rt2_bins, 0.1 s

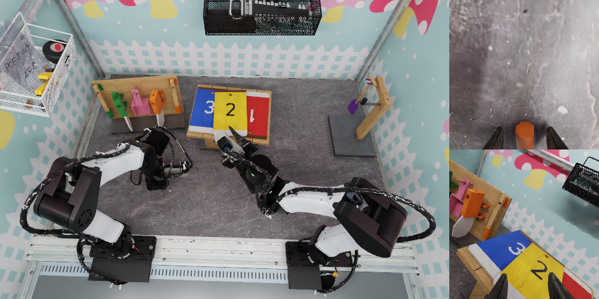R 296 -9 234, 87 50 1, 43 -77 47, 37. L 220 215 18, 3 -7 -100, -96 -29 -1, 38. Camera -139 -19 922, 48 2 -87, 4 -100 0

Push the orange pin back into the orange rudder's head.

0 128 128 128 128 128 128 157 128 128 128 128 128 128 151
